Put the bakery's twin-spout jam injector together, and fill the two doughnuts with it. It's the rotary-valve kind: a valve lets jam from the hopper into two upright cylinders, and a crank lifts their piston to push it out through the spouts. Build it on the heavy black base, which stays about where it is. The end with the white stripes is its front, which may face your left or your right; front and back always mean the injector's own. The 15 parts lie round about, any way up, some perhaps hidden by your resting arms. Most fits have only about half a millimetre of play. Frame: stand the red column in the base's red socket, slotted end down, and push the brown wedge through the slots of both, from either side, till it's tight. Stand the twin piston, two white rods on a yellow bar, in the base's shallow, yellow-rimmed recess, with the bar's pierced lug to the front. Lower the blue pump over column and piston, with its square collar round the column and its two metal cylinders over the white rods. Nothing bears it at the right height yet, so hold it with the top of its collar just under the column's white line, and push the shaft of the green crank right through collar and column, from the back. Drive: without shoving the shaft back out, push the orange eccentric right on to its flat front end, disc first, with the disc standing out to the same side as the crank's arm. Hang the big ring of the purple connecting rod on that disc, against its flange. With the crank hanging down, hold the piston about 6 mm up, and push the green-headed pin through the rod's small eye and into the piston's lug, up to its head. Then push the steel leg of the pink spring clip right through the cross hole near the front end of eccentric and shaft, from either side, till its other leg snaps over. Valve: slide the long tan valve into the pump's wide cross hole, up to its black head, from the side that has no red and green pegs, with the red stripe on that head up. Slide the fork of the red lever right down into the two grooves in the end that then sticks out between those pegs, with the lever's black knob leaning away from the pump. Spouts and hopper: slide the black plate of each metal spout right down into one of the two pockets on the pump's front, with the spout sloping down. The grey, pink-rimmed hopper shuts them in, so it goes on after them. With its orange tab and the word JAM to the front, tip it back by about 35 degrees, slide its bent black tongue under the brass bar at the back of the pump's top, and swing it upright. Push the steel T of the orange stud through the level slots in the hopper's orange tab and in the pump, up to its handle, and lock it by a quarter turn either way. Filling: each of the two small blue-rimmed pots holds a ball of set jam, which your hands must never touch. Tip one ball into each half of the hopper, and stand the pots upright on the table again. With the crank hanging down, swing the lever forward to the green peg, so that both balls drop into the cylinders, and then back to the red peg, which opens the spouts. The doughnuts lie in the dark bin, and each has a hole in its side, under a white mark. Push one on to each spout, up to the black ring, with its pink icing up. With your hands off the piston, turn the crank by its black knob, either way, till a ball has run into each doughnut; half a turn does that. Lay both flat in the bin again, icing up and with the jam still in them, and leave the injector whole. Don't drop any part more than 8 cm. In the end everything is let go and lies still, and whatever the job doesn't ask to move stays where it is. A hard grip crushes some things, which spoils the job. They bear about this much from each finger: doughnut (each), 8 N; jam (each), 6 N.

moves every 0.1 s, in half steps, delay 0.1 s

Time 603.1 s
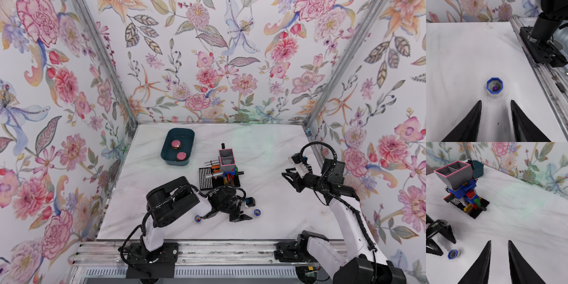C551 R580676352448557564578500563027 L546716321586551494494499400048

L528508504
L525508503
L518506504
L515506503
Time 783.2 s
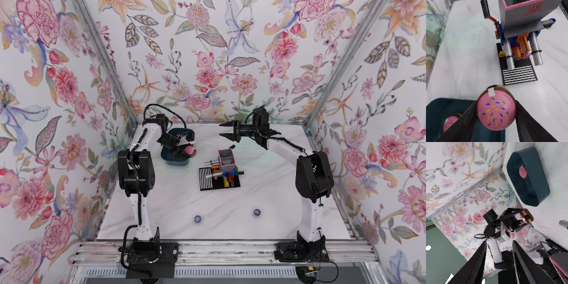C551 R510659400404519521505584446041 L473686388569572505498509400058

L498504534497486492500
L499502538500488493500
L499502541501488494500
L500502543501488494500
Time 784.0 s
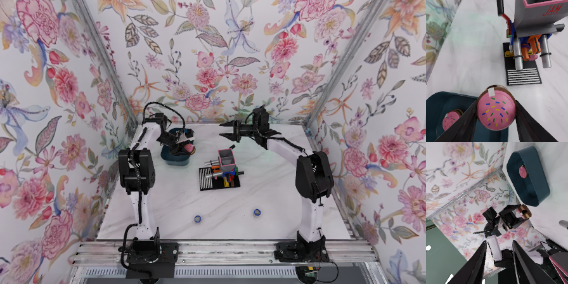C551 R510659400404519521505584446041 L472687391570571508506505400058

L503500523505496496500
L501500522503496498500
L502502519
L500502513
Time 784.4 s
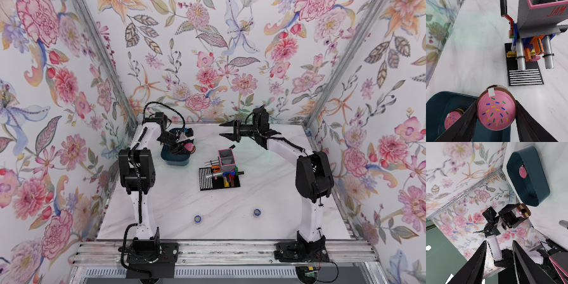C551 R510659400404519521505584446041 L472687393570571509507506400058

L500500507
hold
hold
hold
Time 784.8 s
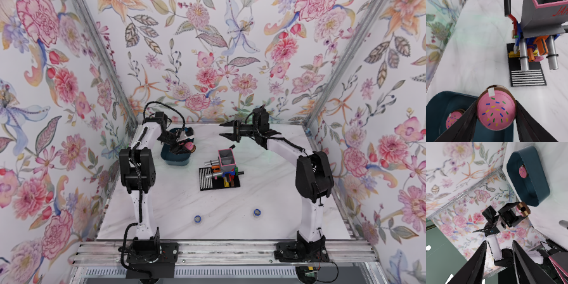C551 R510659400404519521505584446041 L472687394571570510508506400058

hold
L472508506501502502500
L444516512501504504500
L444518510
L438524512501506504500
L443524514502508506500
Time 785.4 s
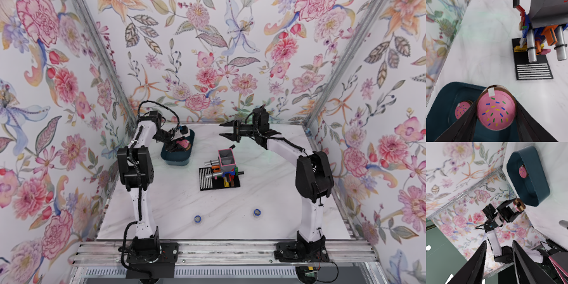C551 R510659400404519521505584446041 L463689399570570513510509401058

L443522524505510506500
L457546523500510507500
L470568520494508509500
L487576513490508510500
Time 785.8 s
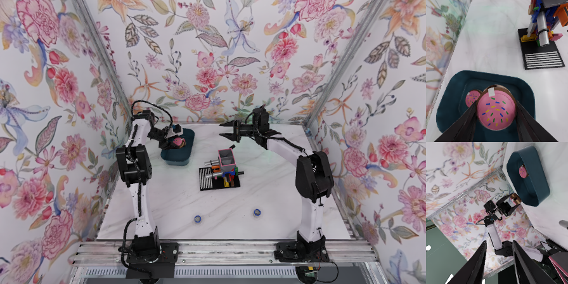C551 R510659400404519521505584446041 L454693406569571515508513401058

L501580502487506515500
L510572493485506519500
L516564491486506521500
L514550492488504517500
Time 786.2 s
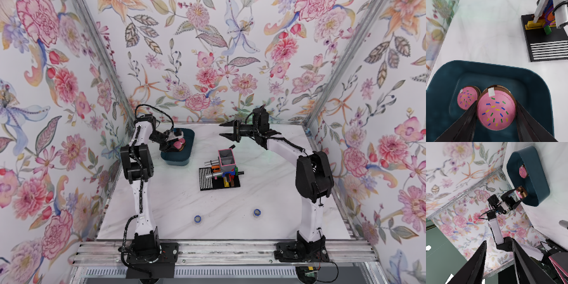C551 R510659400404519521505584446041 L455703407566574510506508400058

L508548494489502521500
L501542494490500523500
L499540496491500524500
L501536494491500522500
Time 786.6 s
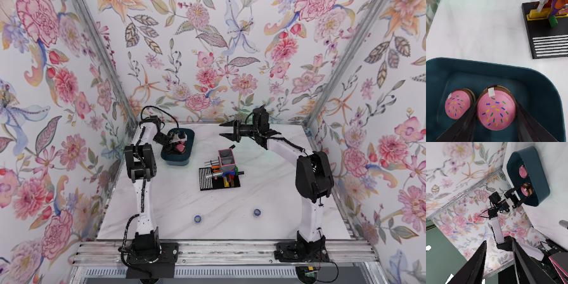C551 R510659400404519521505584446041 L456708407561579507505504400058

L501536494491500522500
L499536496491500522500
L498534494490502523500
L498536494490502523500
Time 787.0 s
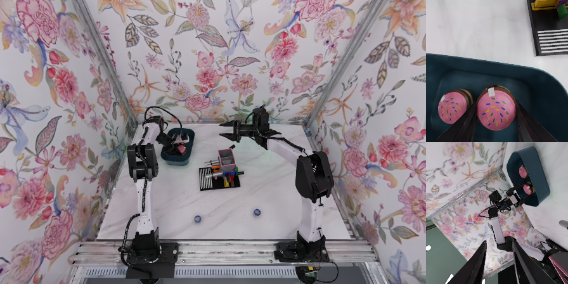C551 R510659400404519521505584446041 L457711407556583505505503400058

L498530491490502520500
L498524484489500516500
L498518484491500512500
L496514485493502510500
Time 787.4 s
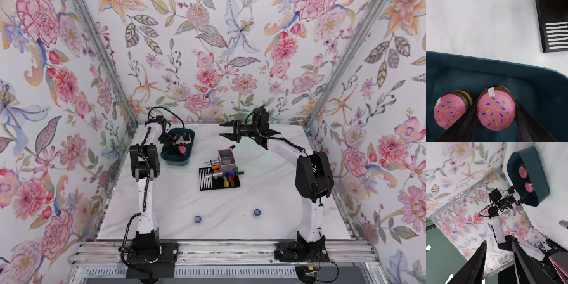C551 R510659400404519521505584446041 L457713408552586505505502400058

L499514486493502510500
L499514486493502508500
L499512486493502508500
L500510487494502505500
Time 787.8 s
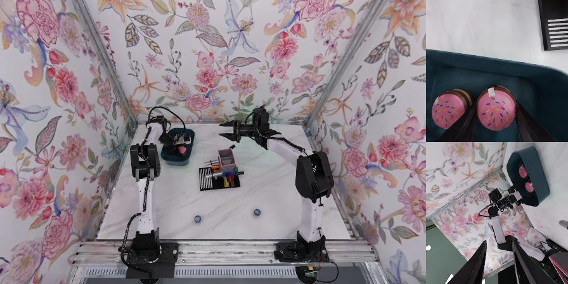C551 R510659400404519521505584446041 L457714408549587504505502400058

L499508488494500502500
L498506491
L501506494
L500504497
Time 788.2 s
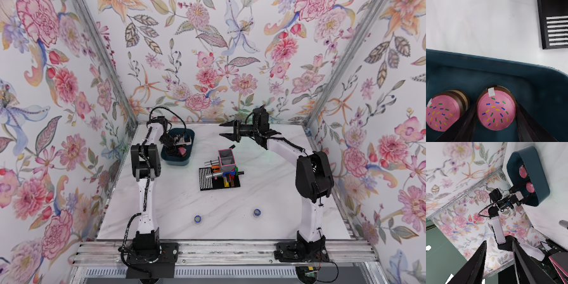C551 R510659400404519521505584446041 L457715406548588502504500400058

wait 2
L500504500
L500508500
L501510502
L501510504
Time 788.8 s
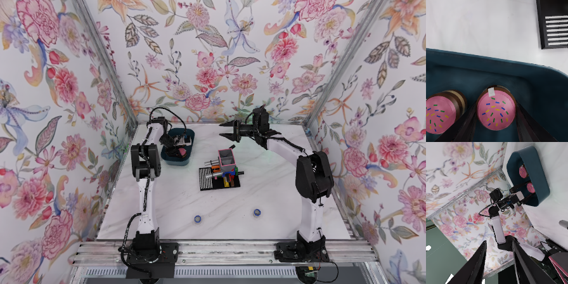C551 R510659400404519521505584446041 L457716406548588500504498400058

L500508507
L500504507
L502502509
L502500509
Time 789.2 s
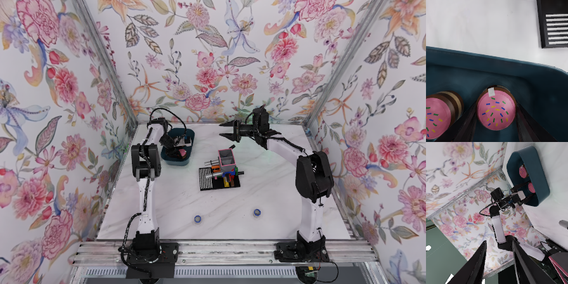C551 R510659400404519521505584446041 L457717405548588500505497400058

L502500509
L502500509
L502500509
L500500507
L499500506
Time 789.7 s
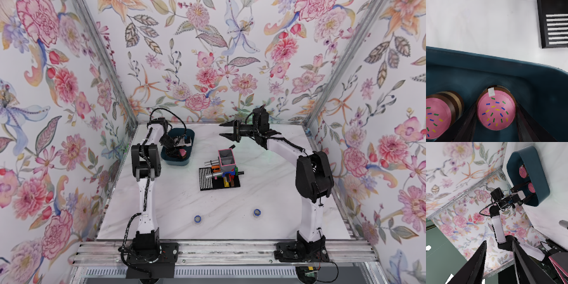C551 R510659400404519521505584446041 L457717406548588500505498400058

L501500504
hold
hold
hold
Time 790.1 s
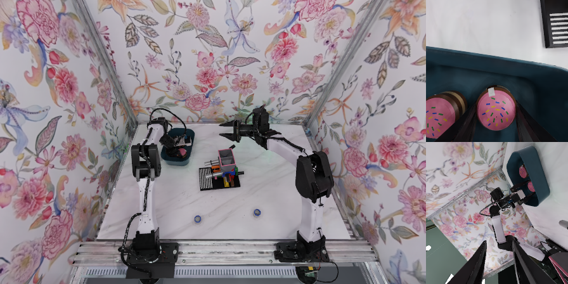C551 R510659400404519521505584446041 L457717407548588502505500400058

hold
L497500500500500500514
L494502499500500500514
L490494500500500500508
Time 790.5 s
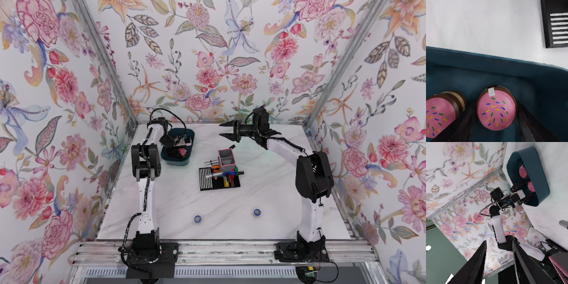C551 R510659400404519521505584446041 L457717407548588502505500400071

L486486498
L482472496
L476460495
L470448497
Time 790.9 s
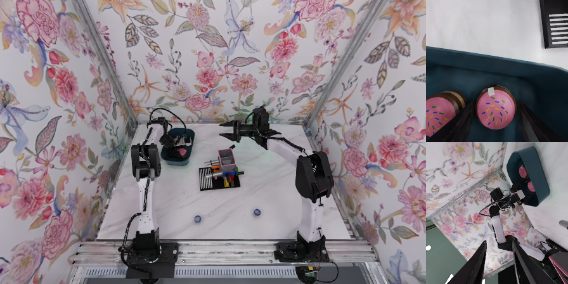C551 R510659400404519521505584446041 L456715407548588502505500400071

L466446495
L476462491
L485480487
L492494483493502500500
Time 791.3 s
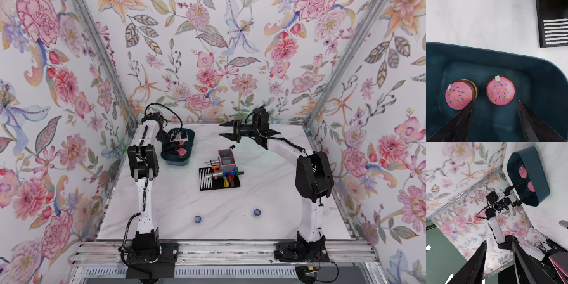C551 R510659400404519521505584446041 L452709408548588504506501400071

L496496488
L495494494
L494494495
L495494496
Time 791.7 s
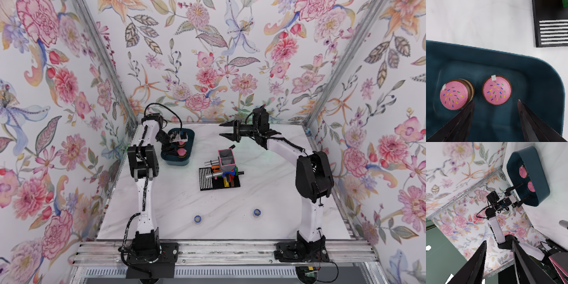C551 R510659400404519521505584446041 L452709407548588502506499400071

L495496496
L496496498
L496498501
hold
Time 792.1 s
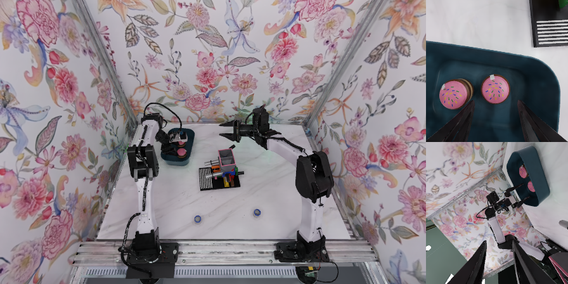C551 R510659400404519521505584446041 L452708406548588501505499400071

hold
hold
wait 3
R521496501512502496500 L497474492503490498500
R543492500523506490500 L495444486505482496500
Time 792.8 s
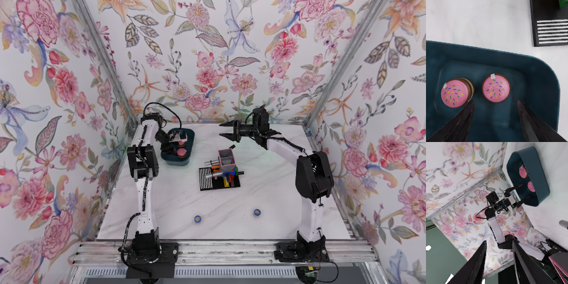C551 R510659400404519521505584446041 L452709406548588501505499400071

R549490498526506488500 L495428484509478496500
R560480492530508487500 L496388491518472494500
R560466490537506486500 L499368488524468492500
R556466485539506485500 L501374484523466490500
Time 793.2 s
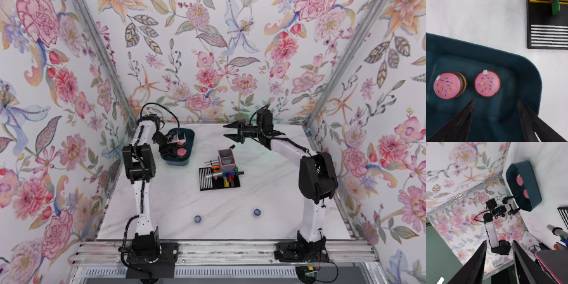C551 R518661400406522525509589455041 L450702400548588505516497401071

R555470483539504482500 L503386475522464486500
R558478481540506480500 L506396468521464484500
R554484482535504481500 L506408468521466484500
R557486479537504479500 L506408462522466483500
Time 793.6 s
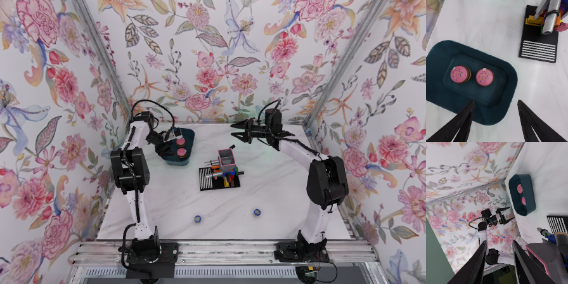C551 R526658398408525531515594471041 L449689392549585517532500405071

R557486479539504478500 L508410458524466482500
R553488477534504479500 L510418457521468481500
R555488476536504478500 L512422453523468480500
R555488473536504475500 L513430447524466479500
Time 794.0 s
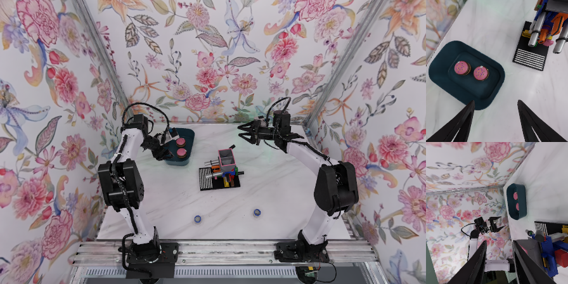C551 R534657396411528537524596485041 L449680383550582529546504411071

R551492474533502477500 L513442447521470479500
R552494473533502475500 L514446446523470477500
R553498470533502475500 L514452446525470476500
R550500470531502474500 L514462446523472477500
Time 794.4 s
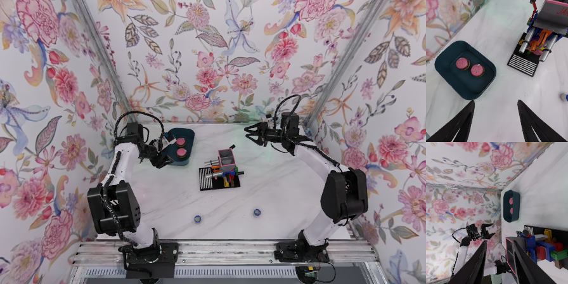C551 R541657393415531542534594500041 L451677370551576540560503420071

R550500467531500474500 L515468443525472476500
R550500467532500473500 L518476444525472473500
R547504466531500474500 L517484447523476475500
R551506461533500470500 L518490451523476475500
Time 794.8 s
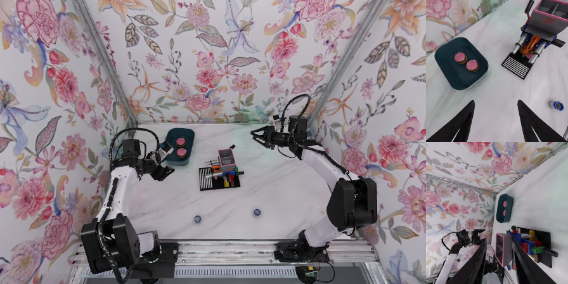C551 R549657389419534547545589512041 L452678357551569551571500429071

R554508456536498465500 L516496455525476473500
R561512448538496461500 L512494473521484479500
R563516447538496458500 L508480494519490485500
R560522444537494456500 L505470516518496491500
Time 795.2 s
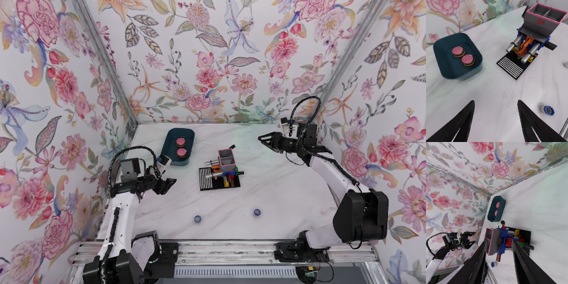C551 R558658382424538553558577527041 L454680349551562559577497436071

R556526442536494455500 L504474515516498495500
R554532439535492453500 L504480512515500496500
R551532438534490452500 L504480509513500497500
R550536440532490453500 L505484506512502499500
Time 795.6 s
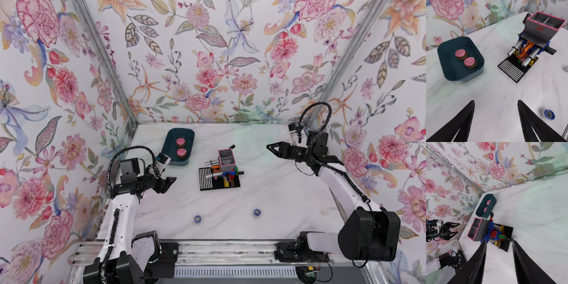C551 R566662374431543559571557541041 L454679351551560561578497437071

R548540438531488451500 L504486505509502498500
R544544436528488451500 L502492503506502498500
R541544436526486452500
R526534452518488464500
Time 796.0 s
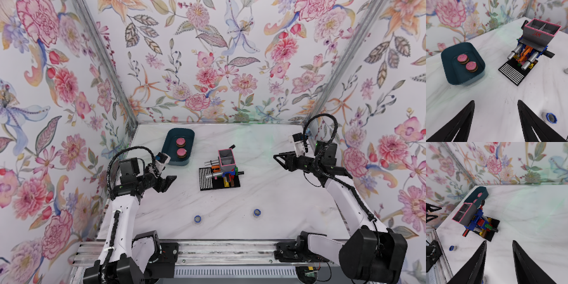C551 R574667365439548563579533551041 L455677351553557563577499437071

R523534457515488466500
R520534460513490470500
R520536457511492472500
R516528462507494477500
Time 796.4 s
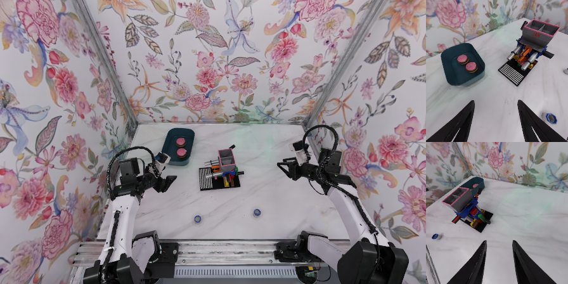C551 R577671359444552564580516557041 L455677351553557563577499437071

R513522470505492481500
R511524474503494485500
R511526474502494486500
R507524472500496487500
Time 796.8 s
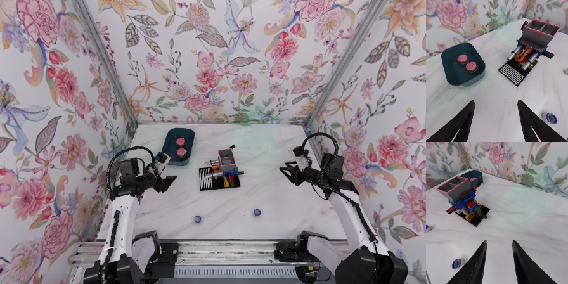C551 R579673356446554565579507560041 L455677351553557563577499437071

R506520475503496488500
R506520475502496489500
R507520477500496490500
R505516484498498494500
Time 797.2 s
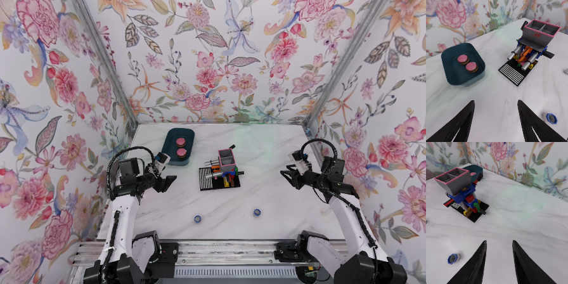C551 R580675354448555565578500562041 L455677351553557563577499437071

R502514486
R499512486
R500510487
R500510487
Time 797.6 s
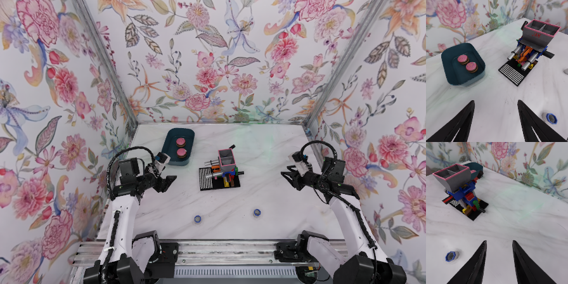C551 R580675354448555565578498563041 L455677351553557563577499437071

R499510488
R500510490
R500506493
R500504497
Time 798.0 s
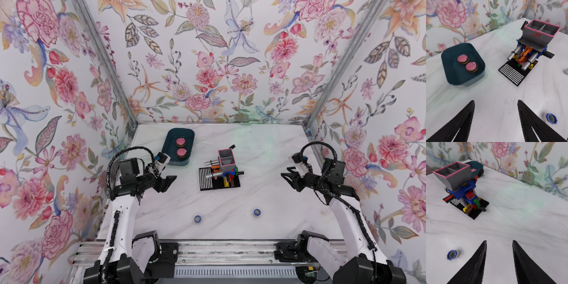C551 R580676352448556565578500563041 L455677351553557563577499437071

hold
hold
hold
hold
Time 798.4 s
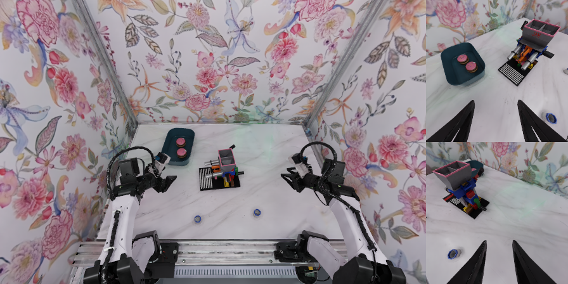C551 R580676352448557564578500563041 L455677351553557563577499437071

hold
hold
hold
hold
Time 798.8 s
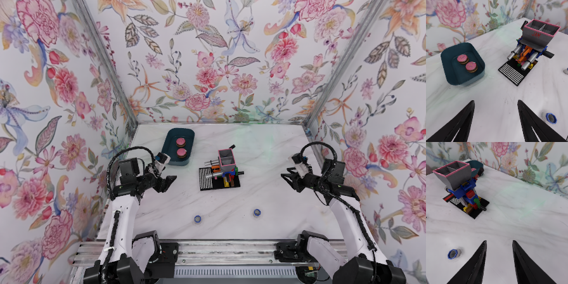C551 R580676352448557564578500563041 L455677351553557563577499437071

hold
hold
hold
hold
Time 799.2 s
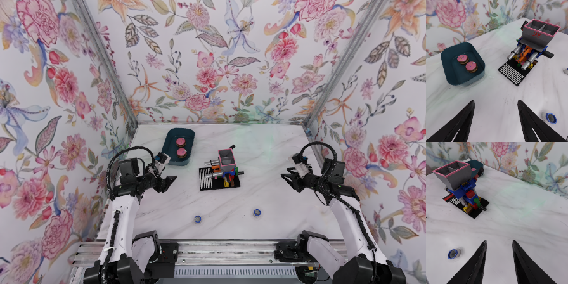C551 R580676352448557564578500563041 L455677351553557563577499437071

hold
hold
hold
hold
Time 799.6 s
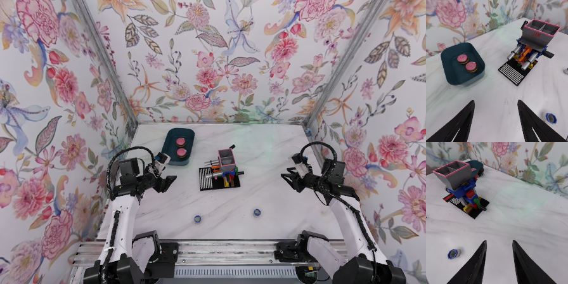C551 R580676352448557564578500563041 L455677351553557563577499437071

done
